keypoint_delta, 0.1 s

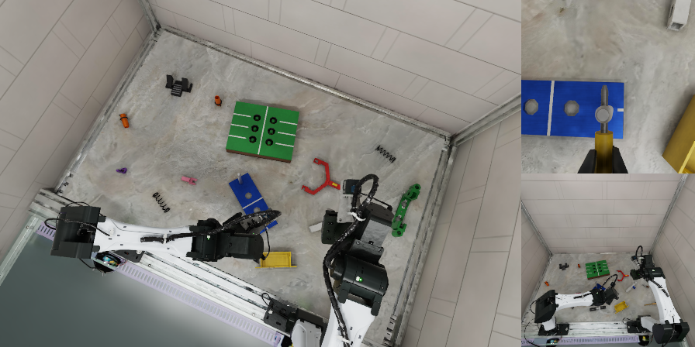R 187 745 101, 4 82 57, -100 1 7, 46. L -14 906 84, 46 82 33, 52 5 -85, 11. Camera 1012, 0 97 26, 100 0 0

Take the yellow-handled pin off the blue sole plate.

R500500500495500500504500499 L485501491493500508505501489
